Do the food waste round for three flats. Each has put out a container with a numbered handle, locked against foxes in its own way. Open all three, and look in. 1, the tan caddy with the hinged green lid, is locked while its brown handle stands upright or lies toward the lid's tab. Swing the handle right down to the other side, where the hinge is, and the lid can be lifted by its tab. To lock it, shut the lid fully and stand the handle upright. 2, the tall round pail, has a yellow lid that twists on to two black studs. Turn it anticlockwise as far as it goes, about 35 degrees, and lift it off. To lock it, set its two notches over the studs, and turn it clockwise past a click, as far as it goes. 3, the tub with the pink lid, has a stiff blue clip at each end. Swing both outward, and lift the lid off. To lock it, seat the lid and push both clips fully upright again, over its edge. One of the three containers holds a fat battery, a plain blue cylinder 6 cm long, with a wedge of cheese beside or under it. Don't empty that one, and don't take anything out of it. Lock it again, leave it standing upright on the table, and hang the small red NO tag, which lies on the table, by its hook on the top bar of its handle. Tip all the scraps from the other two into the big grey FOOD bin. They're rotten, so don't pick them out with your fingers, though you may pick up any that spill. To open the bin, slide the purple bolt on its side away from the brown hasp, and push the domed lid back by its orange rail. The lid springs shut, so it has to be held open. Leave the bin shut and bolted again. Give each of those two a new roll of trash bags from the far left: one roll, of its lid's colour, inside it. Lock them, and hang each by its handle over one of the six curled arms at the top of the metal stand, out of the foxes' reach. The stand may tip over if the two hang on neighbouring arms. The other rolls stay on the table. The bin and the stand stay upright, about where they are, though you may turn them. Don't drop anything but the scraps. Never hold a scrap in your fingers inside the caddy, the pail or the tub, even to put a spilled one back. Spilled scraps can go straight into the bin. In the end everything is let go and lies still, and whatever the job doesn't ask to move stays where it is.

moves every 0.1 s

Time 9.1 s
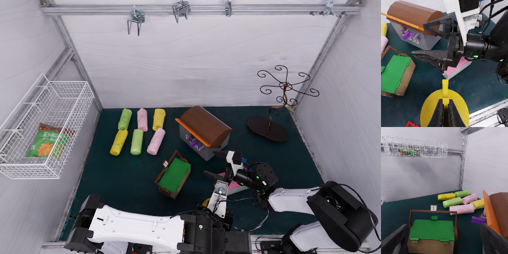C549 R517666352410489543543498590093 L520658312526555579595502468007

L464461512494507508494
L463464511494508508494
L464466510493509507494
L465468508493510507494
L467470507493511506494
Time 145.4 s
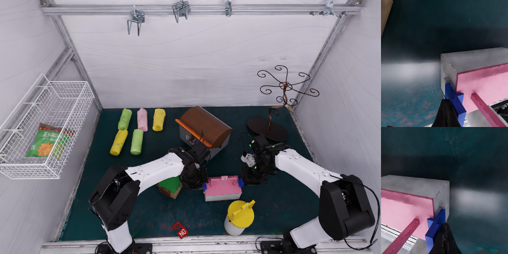C549 R556705344466594498594534505000 L512703341534594501594466507000

R496496501 L504496504502500497500
R496496501 L504496504502500497500
R497497501 L504496504502500497500
R497497500 L504496503502500497500
R497498499 L504496503
R497498499 L504497503
R497498499 L504496503
R497498499 L504497502
R497498499 L504497502
R497498499 L503497502
R497498499 L504497502
R497498499 L504497502
R497499499 L504497502
R505498497500498501500 L497496501501501498500
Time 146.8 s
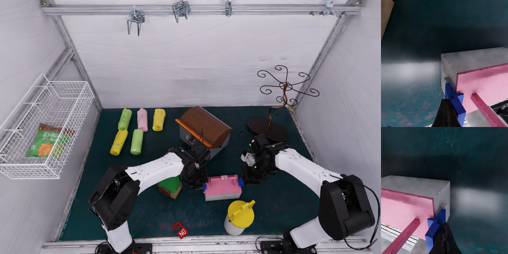C549 R555704345466594499594534505000 L512703342534594501594466507000

R513497495499496501500 L490496500501502498500
R518494492498497501500 L483494497500502499500
R523491488496498499500 L476494492499502501500
R524479488497497498500 L468484485497502505500
R525468488498496497500 L462477481495501508500
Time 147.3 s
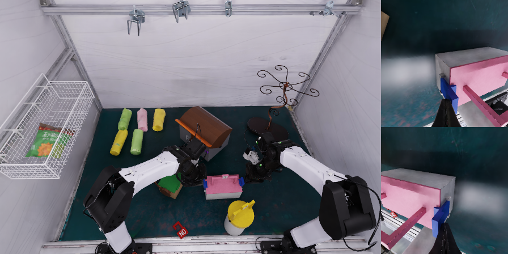C549 R557699345457590497590543509000 L512698344543590504590457504000

R521466496504492498514 L463476484495500509500
R517473501508489499506 L464476488496498509500
R514488498509485499505 L464491486495498512500
R511497496509483500500 L463505482493498514500
R510501495509482500506 L464514479491498516500
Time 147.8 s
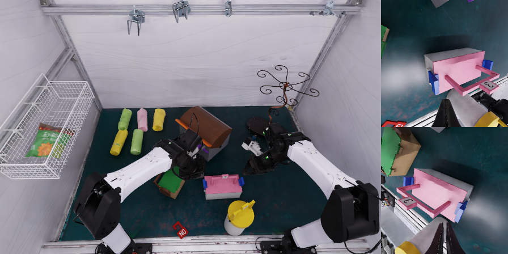C549 R553686348444583501578553532006 L512686346549587508587451501000

R510500496510482501505 L464516480491498516500
R510501497512482501507 L465516481491498516500
R510503497512482501505 L465516481491498515500
R510505496513483501506 L467515482492498515500
R510505497513483502500 L472513482493499513500
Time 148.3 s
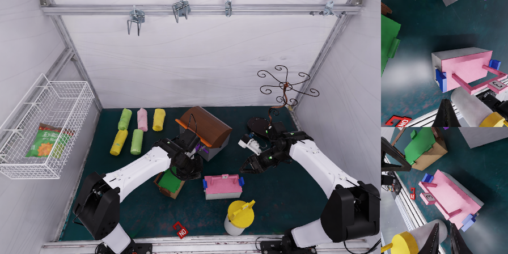C549 R549681348431572500558555560016 L508687346545589507589455503000

R510507497514484502507 L477513482493499511500
R510509497514485502505 L482512483492500509500
R510511497514486502507 L486510486493500507500
R509514497514487502505 L491507490495500505500
R509517496514488502507 L495505494496500503500
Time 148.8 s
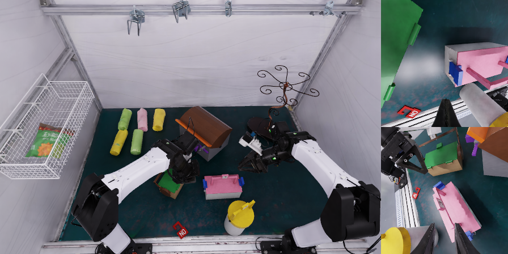C549 R546676350420560501534544583027 L504690342538593503592462505000

R508519495514489502505 L498503496
R508520496514490502506 L500502498
R507520497515491502500
R505520497516491502500 L502501501
R504521497516492502500 L501501501
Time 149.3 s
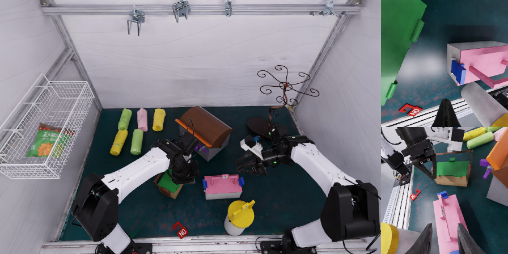C549 R543674349411546500513526596034 L503690341537593502593463505000

R503522496516493502500 L501501501
R502523496516493502500 L501501501
R501523495515494501500
R500523495514495500500
R503523495509497497500
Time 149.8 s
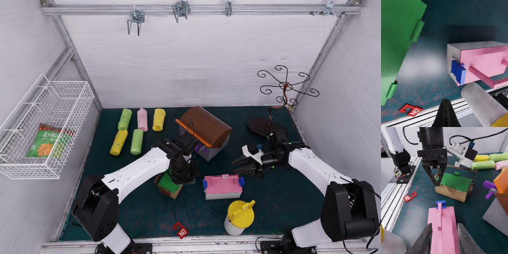C549 R540674349406533499501505600034 L503690341537593502593463505000

R503523494506499495500
R504523495504500494500
R504526493502500493500
R506526492499501492500
R507528492496502491500
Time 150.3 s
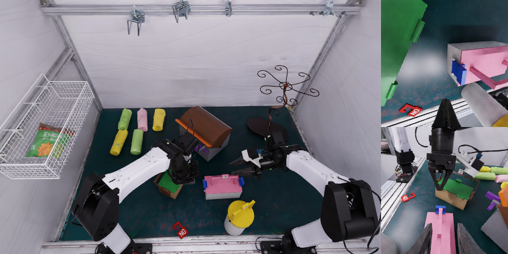C549 R537674347404527496494492599034 L503690341537593502593463505000

R508529491494503490500
R509529493493504489500
R509527495493505488500
R510526496494505488500
R510526496494505488500
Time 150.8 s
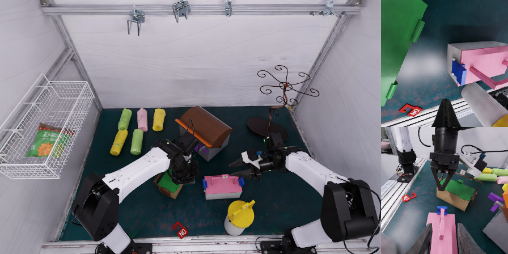C549 R537675346404526495493492599034 L503690341537593502593463505000

R510526496493505488500
R509523497494505488500
R508519499496504489500
R507515501497503491500
R506512502498503493500
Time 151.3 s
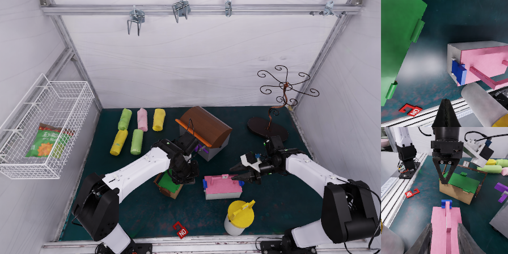C549 R538679344405531495494497600034 L503690341537593502593463505000

R504509502499502494500
R502506502500501496500
R501503501
hold
hold
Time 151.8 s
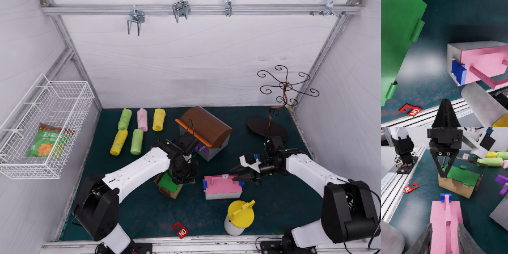C549 R539682344407536497496498600034 L503690341537593502593463505000

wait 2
R498500508501500501500
R496500515503501501500
R489503517503502502495
R482504517503502502495
R479507511502501502493
